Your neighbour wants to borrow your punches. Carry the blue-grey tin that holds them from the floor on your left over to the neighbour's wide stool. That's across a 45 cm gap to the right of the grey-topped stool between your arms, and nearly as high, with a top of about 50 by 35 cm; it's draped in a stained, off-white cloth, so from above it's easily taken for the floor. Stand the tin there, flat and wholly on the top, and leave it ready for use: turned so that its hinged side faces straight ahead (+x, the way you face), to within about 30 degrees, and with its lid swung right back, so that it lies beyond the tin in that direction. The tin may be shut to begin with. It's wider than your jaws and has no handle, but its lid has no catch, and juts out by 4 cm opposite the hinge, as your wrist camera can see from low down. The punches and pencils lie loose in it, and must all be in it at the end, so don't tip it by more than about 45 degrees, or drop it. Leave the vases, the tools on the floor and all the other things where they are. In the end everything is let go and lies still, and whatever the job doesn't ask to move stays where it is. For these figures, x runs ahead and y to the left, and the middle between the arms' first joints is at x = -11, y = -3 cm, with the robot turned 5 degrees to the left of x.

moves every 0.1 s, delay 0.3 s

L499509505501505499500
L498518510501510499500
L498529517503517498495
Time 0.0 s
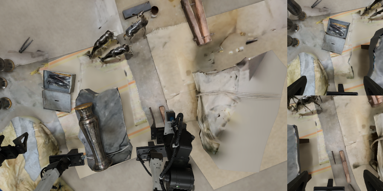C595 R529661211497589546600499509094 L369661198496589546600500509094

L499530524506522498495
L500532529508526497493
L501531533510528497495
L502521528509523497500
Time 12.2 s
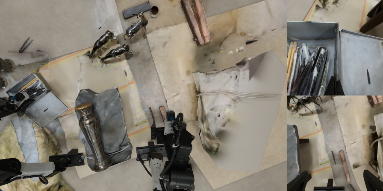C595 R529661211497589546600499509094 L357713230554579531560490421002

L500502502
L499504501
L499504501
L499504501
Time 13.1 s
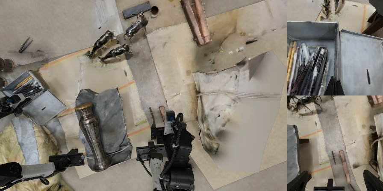C595 R529661211496589546600499509094 L357706231554575537559497419002

R482489502509489504494 L502452476497488499499
R480489502510488504494 L504456476496488497499
R479490502510487504500 L504457476495487497499
R483491502508489503500 L501466483496490498499
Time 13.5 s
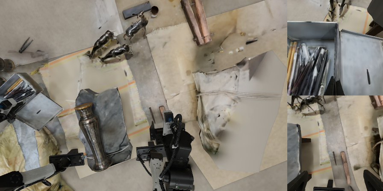C595 R527661211493588548599500514093 L356694227549575545566502425002

R483489502509489504500 L501462484498490500499
R482489503509489504500 L501457484498489501499
R479489502510488504500 L502451481498488501499
R482490501509489503500 L501459484499490502499
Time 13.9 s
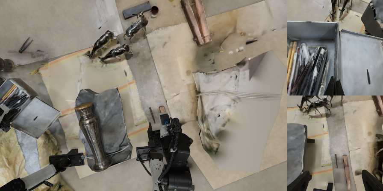C595 R523660211487585551598502522089 L357684220547574547573497431002

R482489501509489504494 L504460484499490502499
R482489502509489504494 L508462483497489502499
R480488502510487505500 L511458483496488501499
R483490501509489504500 L507466487497490503499
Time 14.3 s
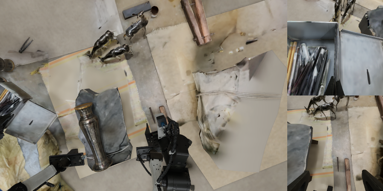C595 R520659211481582554596503529088 L358672216544574552578498437002

R482489501509489504500 L513466488498491503499
R481488501510488504500 L520469490498492503499
R478487501511487504500 L526466491497492503499
R482488500509489504500 L517473493498493504499
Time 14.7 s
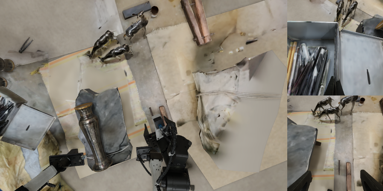C595 R517658212475579556593504536083 L361662212540573555583497444002

R481487500509489504494 L518474495499493504499
R481487500510488504494 L521477498499492504499
R478486499510487504500 L526476500498492505499
R482488499509489504500 L518480501500493505499
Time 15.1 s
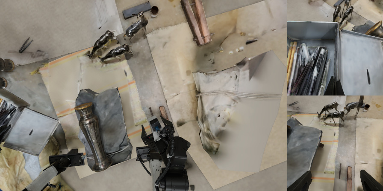C595 R514657212469576557590505543083 L370654210540574554583495445002

R481487499509488504500 L517480501501493506499
R481487498509488504500 L518482501501493506499
R478486498510486505500 L523481503501494507499
R482488497509488504500 L516483504503495507499
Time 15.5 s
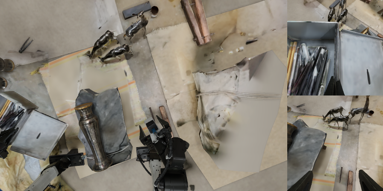C595 R510655212463573558586505550078 L382648208542574553583492445002

R481487497509488504494 L516484501504496507499
R480486496509487504494 L516486498504497508499
R477485496509486505500 L521486497504499508499
R481486496508488504500 L514487501505498507499
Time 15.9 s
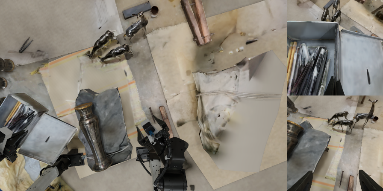C595 R507654212457570557583505556078 L392646207544575549581491442002

R481486495508488504500 L514489498506500507499
R480485495508487504500 L515491496507502507499
R477483494509485505500 L520493493507504508499
R475481493509484505495 L526498489506508506499
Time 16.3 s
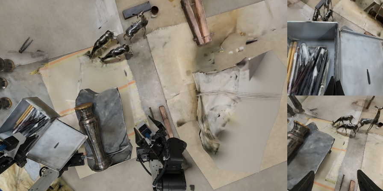C595 R503652211450566556577504564073 L404644202548576544576489436002

R474479493509483505495 L525503489505509506499
R476479494509484505500 L518506494505507506499
R476477494508484505500 L518506495506509506499
R475477492507483505500 L520506494507511505499
